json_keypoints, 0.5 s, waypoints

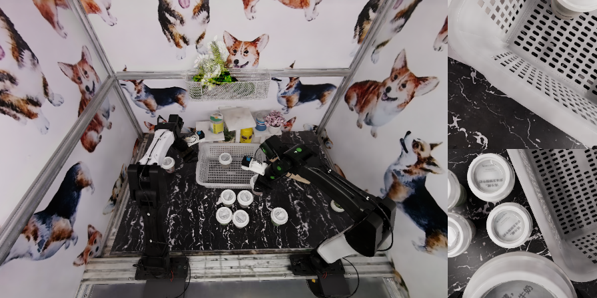R 266 -88 214, 17 34 -93, 90 -43 1, 72. L 468 212 151, 21 -34 -92, -87 -50 -1, 87. Camera -114 58 882, 64 -1 -77, -2 -100 -1
{"right": {"points": [246.2, -128.1, 324.9, 224.9, -68.1, 213.3, 307.6, -107.7, 213.9]}, "left": {"points": [442.9, 252.1, 260.8, 421.2, 184.7, 150.1, 514.1, 238.4, 151.2]}}

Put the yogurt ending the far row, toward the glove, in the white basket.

{"right": {"points": [413.1, -101.9, 282.0, 393.8, -35.8, 174.5, 475.1, -66.9, 176.0]}, "left": {"points": [446.1, 400.5, 257.3, 412.7, 340.8, 144.9, 511.0, 386.0, 143.7]}}
